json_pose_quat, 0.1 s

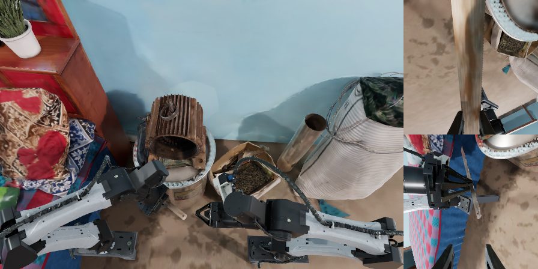R 59 -37 643, 18 75 -64, 16 -66 -73, 36. L 113 90 552, 5 -40 -91, 80 -53 28, 19. Camera -119 -26 1373, 52 0 -85, 3 -100 1
{"right": {"position": [0.059, -0.037, 0.643], "rotation": [0.410, -0.903, -0.035, -0.118], "gripper": 0.036}, "left": {"position": [0.113, 0.090, 0.552], "rotation": [0.194, 0.872, 0.444, -0.072], "gripper": 0.019}}

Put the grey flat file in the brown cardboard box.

{"right": {"position": [0.066, -0.033, 0.649], "rotation": [0.410, -0.901, 0.007, -0.140]}, "left": {"position": [0.117, 0.077, 0.569], "rotation": [0.256, 0.864, 0.421, -0.098], "gripper": 0.006}}
